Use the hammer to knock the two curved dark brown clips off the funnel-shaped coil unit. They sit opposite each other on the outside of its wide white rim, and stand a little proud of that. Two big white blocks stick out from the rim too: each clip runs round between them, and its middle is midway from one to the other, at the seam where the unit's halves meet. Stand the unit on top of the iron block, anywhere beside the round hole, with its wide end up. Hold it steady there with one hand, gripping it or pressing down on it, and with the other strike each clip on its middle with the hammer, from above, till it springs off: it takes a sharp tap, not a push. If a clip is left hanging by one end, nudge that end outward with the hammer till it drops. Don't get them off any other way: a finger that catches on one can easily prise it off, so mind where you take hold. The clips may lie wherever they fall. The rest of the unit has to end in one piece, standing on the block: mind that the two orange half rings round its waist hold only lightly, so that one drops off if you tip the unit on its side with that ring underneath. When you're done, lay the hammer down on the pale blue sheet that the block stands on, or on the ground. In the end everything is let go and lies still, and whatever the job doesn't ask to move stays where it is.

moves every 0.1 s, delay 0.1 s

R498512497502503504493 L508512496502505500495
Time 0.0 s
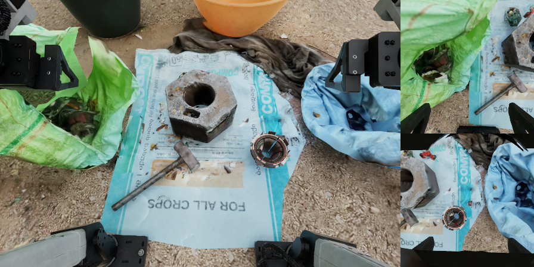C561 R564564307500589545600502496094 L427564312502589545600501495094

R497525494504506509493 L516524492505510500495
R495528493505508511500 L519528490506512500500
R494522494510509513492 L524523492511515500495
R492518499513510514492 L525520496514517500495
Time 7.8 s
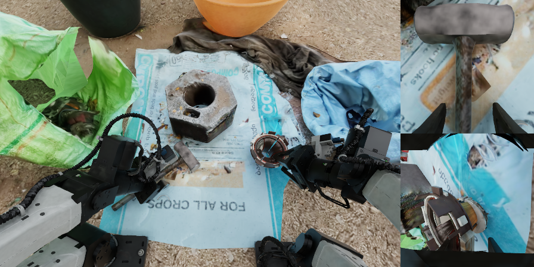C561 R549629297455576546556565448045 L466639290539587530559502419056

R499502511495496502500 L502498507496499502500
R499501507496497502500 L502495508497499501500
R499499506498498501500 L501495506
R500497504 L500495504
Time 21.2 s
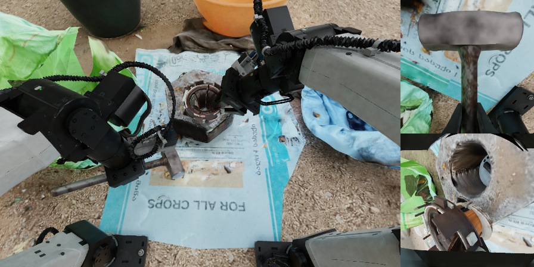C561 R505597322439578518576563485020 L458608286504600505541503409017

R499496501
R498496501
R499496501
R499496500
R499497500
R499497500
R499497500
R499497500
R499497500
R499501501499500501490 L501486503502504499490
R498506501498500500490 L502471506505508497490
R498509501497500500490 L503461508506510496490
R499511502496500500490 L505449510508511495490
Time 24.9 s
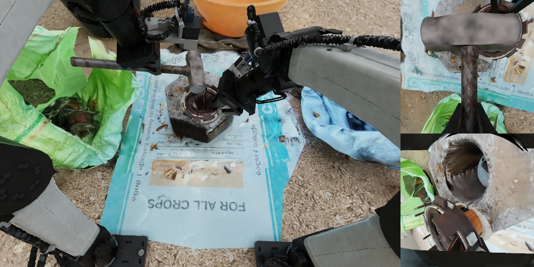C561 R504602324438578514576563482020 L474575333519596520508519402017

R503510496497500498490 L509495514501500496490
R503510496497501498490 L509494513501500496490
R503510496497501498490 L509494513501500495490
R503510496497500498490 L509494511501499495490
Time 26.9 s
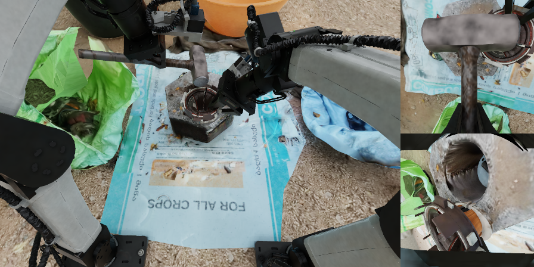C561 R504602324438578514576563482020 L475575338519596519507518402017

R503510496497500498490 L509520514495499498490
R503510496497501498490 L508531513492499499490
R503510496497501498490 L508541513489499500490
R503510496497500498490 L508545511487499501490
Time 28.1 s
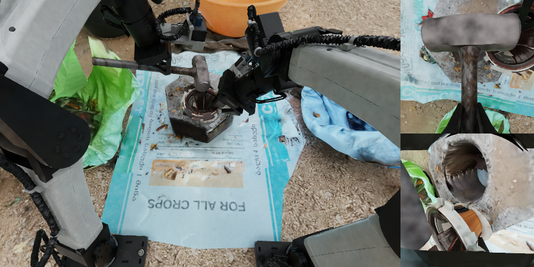C561 R504602324438577514575563481020 L476583340519597513508512401017

R503510496498499497490 L495474468508500496490
R503509496498500497490 L499485476507501496490
R503509496497500497490 L500494477505501497490
R503509496497500497490 L502492486505500497490
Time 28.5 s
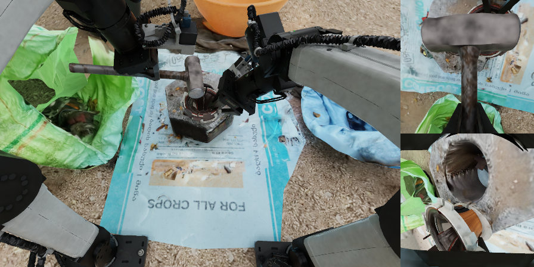C561 R504602324438577514575563482020 L472577326520597516507514401017

R503509496497500497490 L504487491507500496490
R503509496497500497490 L504485494508500495490
R503509496497500497490 L503487491507500495490
R503509496497500497490 L503488491506500496490
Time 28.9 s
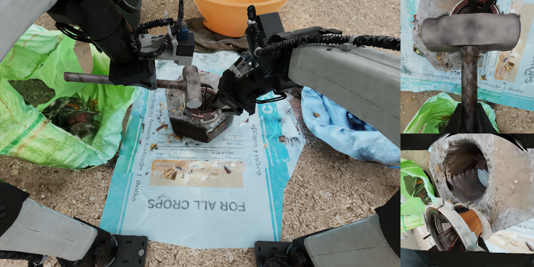C561 R504602324438577514575563482020 L471577322520597516506515401017

R503509496497500497490 L504488493506500496490
R503509496497500497490 L505489494507500496490
R503509496497501497490 L504490494506500496490
R503508496497501498490 L504490495506500496490
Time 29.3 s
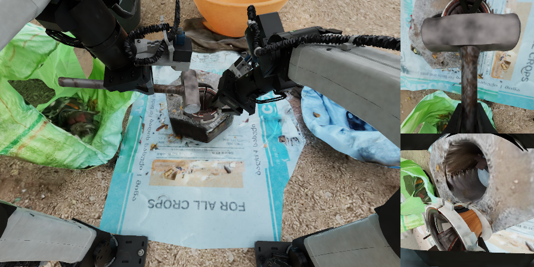C561 R504602324438577513575563482020 L470577319520596516505516401017

R503508496497501498490 L504489498506500496490
R503509496497501498490 L505489500506499496490
R503509496497501498490 L506490502506500496490
R503509496497501498490 L506491503506500496490
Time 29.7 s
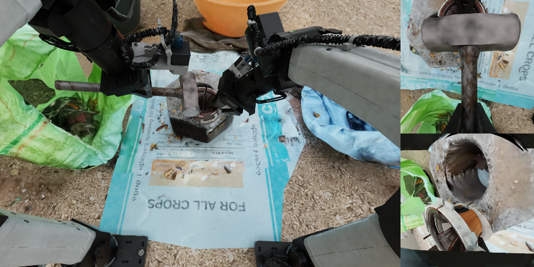C561 R504602324438577513575563482020 L470576317521596517505516401017

R503508496497501498490 L506491504505499496490
R503509496497501498490 L506490504506499496490
R503508496497501498490 L506490504506499496490
R503508496497501498490 L506490504506499496490
R503508496497501498490 L506490504506499496490
R503508496497501498490 L506490504506499496490
R503508496497501498490 L506490504506499496490
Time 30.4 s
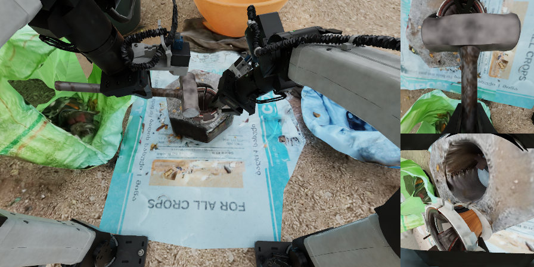C561 R504602324438577513575563482020 L470576317521596517505516401017

R503508496497501498490 L506491504505499496490
R503508496497501498490 L505493504504499497490
R503508496497501498490 L504497504502499498490
R503508496497501498490 L503499504
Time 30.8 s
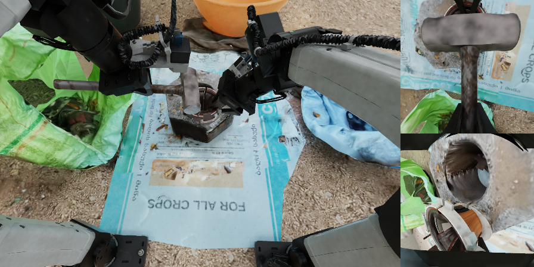C561 R504602324438577513575563482020 L471574317522595521506520402017

R503508496497501498490 L503499504
R503508496497501498490 L503499504
R503508496497501498490 L503499504
R503508496497501498490 L503499504
R503508496497501498490 L503499504
R503508496497501498490 L503499504
R503508496497501498490 L502499503
R503508496497501498490 L502500502
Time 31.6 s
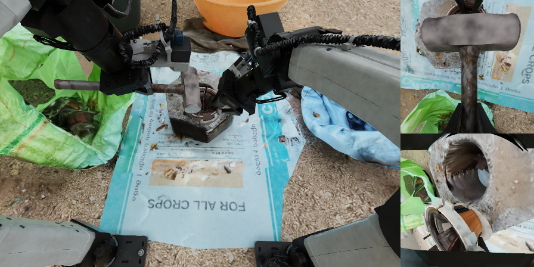C561 R504602324438577513575563482020 L471574318523595522506521402017

R503508496497501498490 L502500502
R503508496497501498490 L502500502
R503508496497501498490 L501500501
R503508496497501498490 L501500501
R503508496497501498490
R503508496497501498490 L501500501
R503508496497501498490 L501500501
R503508496497501498490
R503508496497501498490
R503508496497501498490
R503508496497501498490 L502500500500501499490
R503508496497501498490 L504500500501501499490
R503508496497501498490 L504515501496501501490
R503508496497501498490 L505530503490501503490
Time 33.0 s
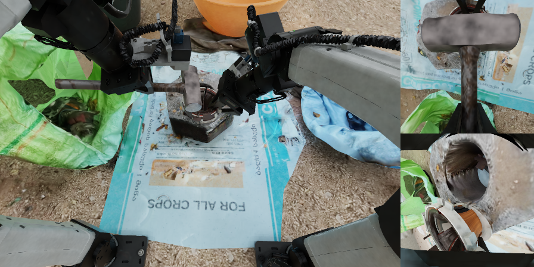C561 R504602324438577513575563482020 L471574318523595522507522403017

R503508496497501498490 L504534503488501504490
R503508496497501498490 L504543505485501505490
R503508496497501498490 L504551506482501506490
R503508496497501498490 L504547504483501506490
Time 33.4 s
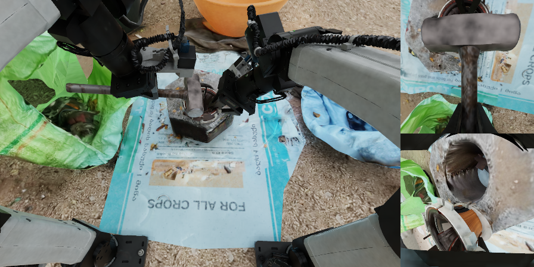C561 R504602324438577513575563482020 L472581320521597516506515401017

R503508496497501498490 L501518498492501502490
R503508496497501498490 L497490495502500500490
R503508496497501498490 L494472491508500498490
R503508496497501498490 L492458487512500496490
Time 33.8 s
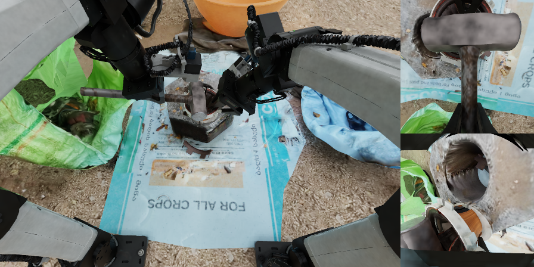C561 R504602324438577513575563483020 L474586322521597511505510401017

R503508496497501498490 L492461486511500497490
R503508496497501498490 L493472489507500498490
R503508496497501498490 L495486494
R503508496497501498490 L496496497
